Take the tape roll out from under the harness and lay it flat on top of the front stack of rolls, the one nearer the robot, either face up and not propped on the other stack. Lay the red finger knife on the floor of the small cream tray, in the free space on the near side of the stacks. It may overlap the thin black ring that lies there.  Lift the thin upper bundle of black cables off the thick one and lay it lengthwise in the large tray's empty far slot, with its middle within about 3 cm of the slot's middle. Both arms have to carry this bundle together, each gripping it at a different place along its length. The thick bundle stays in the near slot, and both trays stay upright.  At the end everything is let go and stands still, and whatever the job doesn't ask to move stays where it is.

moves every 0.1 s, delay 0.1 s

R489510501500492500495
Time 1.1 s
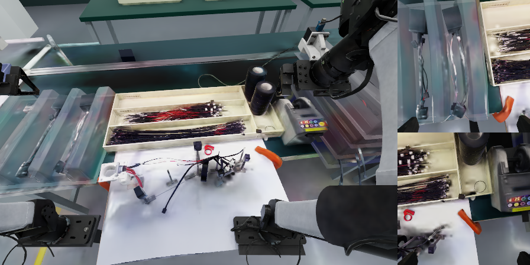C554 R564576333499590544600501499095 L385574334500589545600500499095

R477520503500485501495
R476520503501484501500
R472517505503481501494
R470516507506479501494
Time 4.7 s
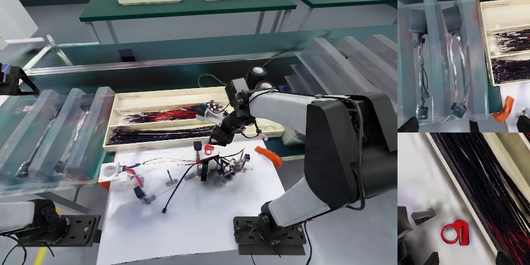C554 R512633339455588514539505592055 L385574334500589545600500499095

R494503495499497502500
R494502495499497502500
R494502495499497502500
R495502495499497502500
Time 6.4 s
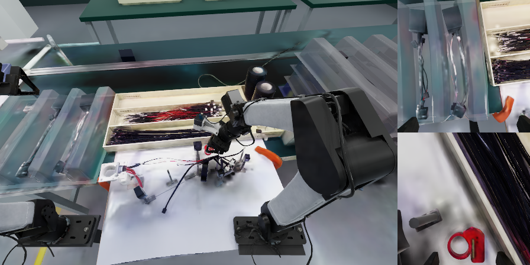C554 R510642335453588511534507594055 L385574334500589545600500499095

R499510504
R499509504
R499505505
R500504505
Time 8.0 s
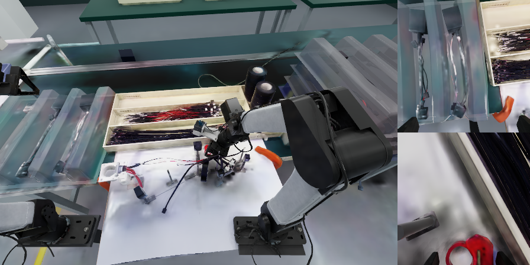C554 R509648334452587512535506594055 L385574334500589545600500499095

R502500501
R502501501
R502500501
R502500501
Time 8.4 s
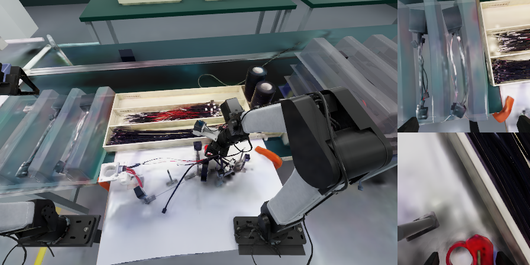C554 R509648334452587512535507593055 L385574334500589545600500499095

R502500501500500499495
R501500501500500499495
R501500500500500500494
R500500499499500500494
R500500498499500500494
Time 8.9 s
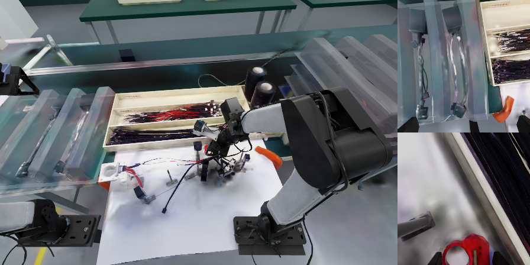C554 R510648335453587514536505593046 L385574334500589545600500499095

R499500497499499501494
R499500497498499501494
R499499497498499501494
R498500497499499501495
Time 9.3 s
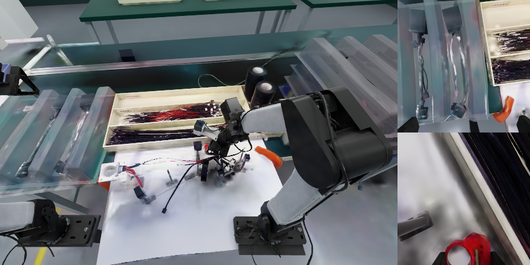C554 R510648335454587514536504593042 L385574334500589545600500499095

R498499498499499501495
R500489496499499501507 L509508503498507502500
R503479494 L518515506496515504500
R503466501 L523520508494520505495
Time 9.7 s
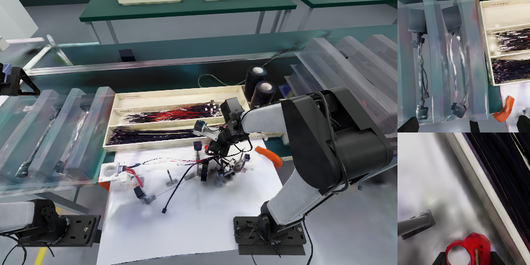C554 R511647332454588510536508593042 L387576334502590544600501494095

R500454514503499502500 L523521510494521506495
R499459519504499502500 L516516508496516505495
R506464521503497500500 L515514507497515505494
R513469521501495499500 L514512506497515505495
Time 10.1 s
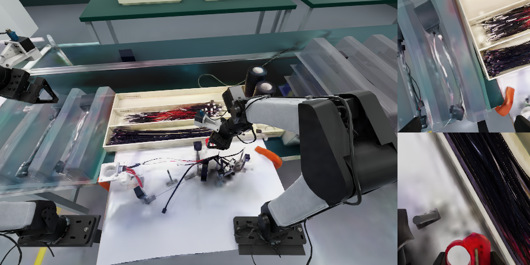C554 R511637337454588512536506593042 L393582336506592538597504477088

R517467526501494498500 L517514507497516505500
R512479519501494498500 L511511505497512504500
R518489512500492497500 L511512505497512504500
R527495509499489495500 L512512505497513504500
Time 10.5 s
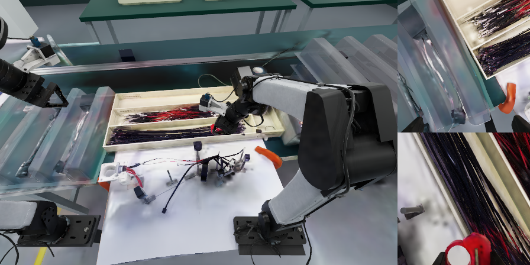C554 R516627345455589512533504594042 L398586338507594534592507462085

R536494516500488494500 L516515506496515504500
R528494515502490495500 L512512504496512503500
R529496511502488494500 L512512505496512503495
R534499509502487492500 L513512504496513504495
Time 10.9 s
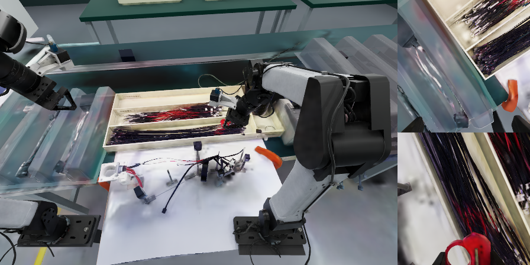C554 R526625349458591509526503596042 L402590340508595529587508451083

R541500513502486491500 L516514505496515504500
R535501511502489492500 L512511504497512503500
R535501510502488492500 L512511504497512503495
R536501510502487492500 L513513503496513504495
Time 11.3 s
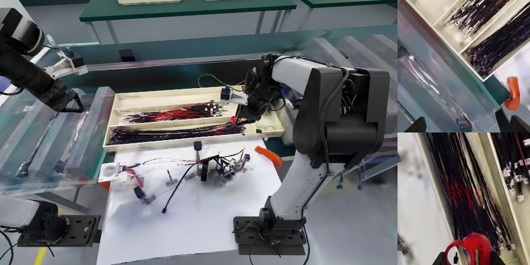C554 R537624353463593507518500598042 L406593342508596525579509440078

R542500514502486491500 L516516504495515504500
R535501510501489492500 L512513503496512504500
R536502509501488492500 L512512504496512504500
R537502508500487491500 L513511504496513504500
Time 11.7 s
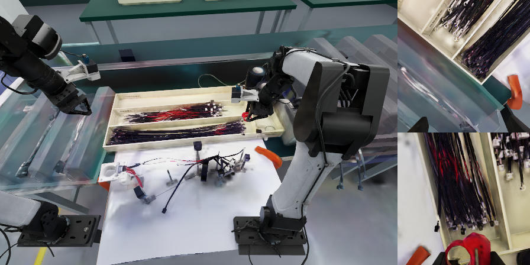C554 R549624358469595506509497600042 L410597343508598520571509430076

R543502512500486491500 L516513505496515504500
R535502509500489492500 L512509504497512503500
R534511506500489492500 L512506505498512503495
R533518506499489492500 L514506506498513503495
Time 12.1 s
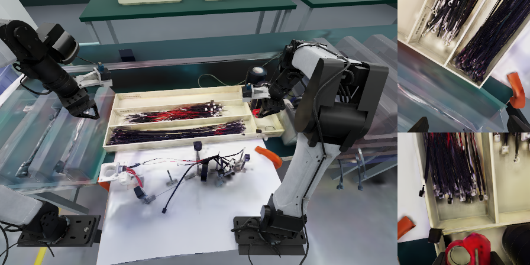C554 R560624362475597505499495600042 L414602344507599514561507421074

R538524510499488492500 L517509507497515504495
R530520510500491494500 L513507505497512503500
R521512505500494495500 L515510506496515504495
R510503504501495496500 L519512507496518504500
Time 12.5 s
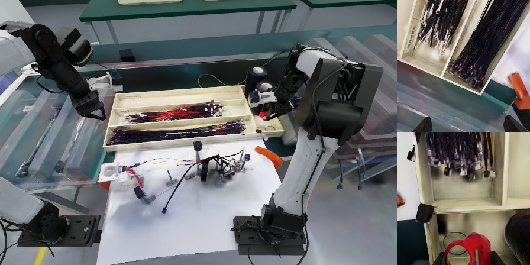C554 R568630363478598501492497600042 L419606346505599511550507414068

R506500505502497497500 L525518508494523505494
R504500505502497497500 L527522507493525506500
R503501504501498498500 L527525506493523506495
R503501504 L526526504494521506500
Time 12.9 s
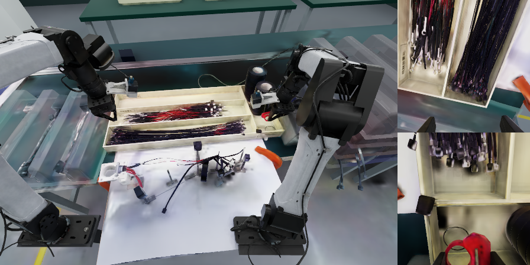C554 R569630363480598501489497599042 L428614350502600504529503404061

R502501504 L523524503495517505500
R501502502 L519521503497512503500
R500503501 L514517503498507501500
L511514502499504501500
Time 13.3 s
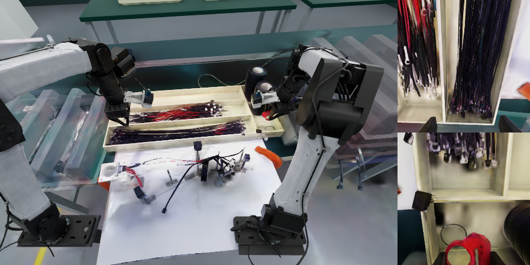C554 R569630364481598502488496599042 L435622351498600500515500401060

L510514500499503501500
L508514497498502501500
L506515495497501501500
L504514495496501501500
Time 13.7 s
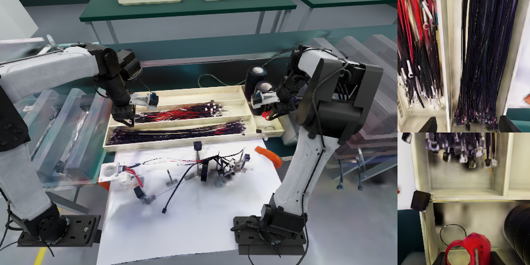C554 R569630364481598502488496599042 L438625352499600502512502401060

L504513496496501502500
L505513495496501502500
L505513494496501502500
L503509494497500501500
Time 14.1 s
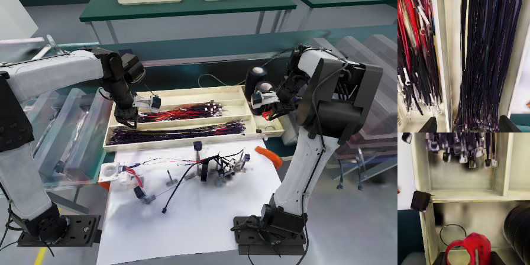C554 R569630364481598502488496599042 L439627352499600501511502401060

L500507494497499501500
L499506494496499501500
L499504494496499501500
L499504494496499501500
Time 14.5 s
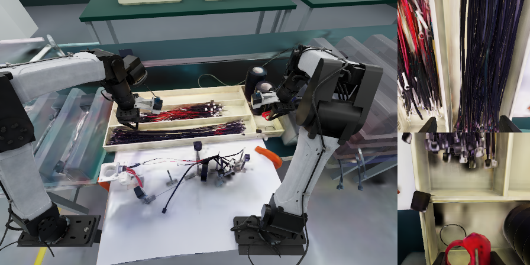C554 R569630365481598502488496599042 L440628352499600502511502401060

L499504494496499501500
L499503494496499501500
L499502495497499501500
L500500496
L501499498
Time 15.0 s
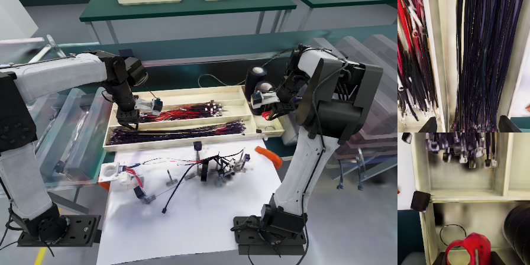C554 R569630365481598502488496599042 L439629351497600499512499401060

L501499499
L502499500
L502499500
L502499501
L501499501
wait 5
R500512499
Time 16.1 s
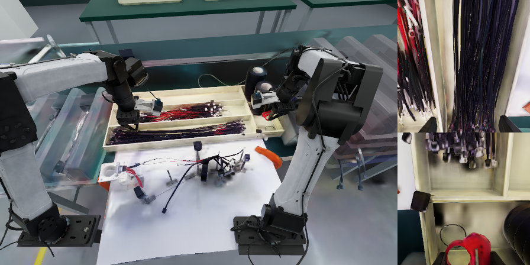C554 R569630365481598502488496599042 L439629351497600498512499401060

R500522499
R500524498
R500524499
R501520502
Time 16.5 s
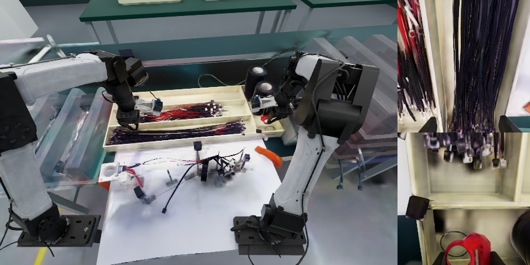C554 R569636364480598501488497599042 L439629351497600498512499401060

R501518501
R502517501
R501514500
R501510500
